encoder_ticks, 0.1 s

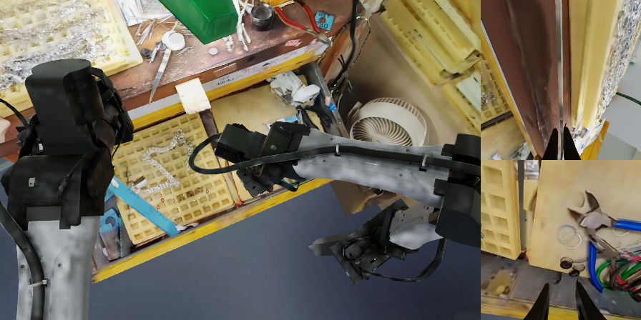R joints 34 99 71 -57 4 32, 276 -131 71, 11 1 -99, 4 -100 0, 25. L joints -31 117 125 -47 -10 -101, 493 47 294, 75 -24 -61, 60 -14 79, 4. Camera 158 6 756, 25 -17 -95, -54 -84 1
2440,3175,2857,1400,2092,2415,25,1697,3374,3466,1509,1938,900,4

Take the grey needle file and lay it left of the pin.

2440,3212,2834,1414,2099,2421,27,1700,3389,3474,1503,1928,888,0
